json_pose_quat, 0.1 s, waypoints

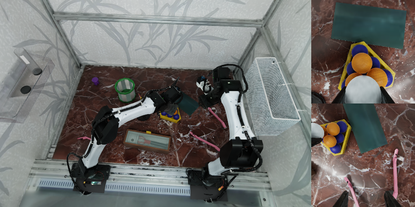R 334 -268 219, 29 16 -94, 50 -87 0, 45. L 357 -101 115, 45 -27 -85, -51 -86 0, 42. Camera -139 -43 972, 51 3 -86, 6 -100 0
{"right": {"position": [0.334, -0.268, 0.219], "rotation": [0.042, -0.952, -0.256, -0.163], "gripper": 0.045}, "left": {"position": [0.357, -0.101, 0.115], "rotation": [0.071, 0.928, -0.257, 0.261], "gripper": 0.042}}

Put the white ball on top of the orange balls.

{"right": {"position": [0.335, -0.268, 0.219], "rotation": [0.040, -0.951, -0.260, -0.162]}, "left": {"position": [0.366, -0.110, 0.113], "rotation": [0.075, 0.923, -0.245, 0.288], "gripper": 0.036}}
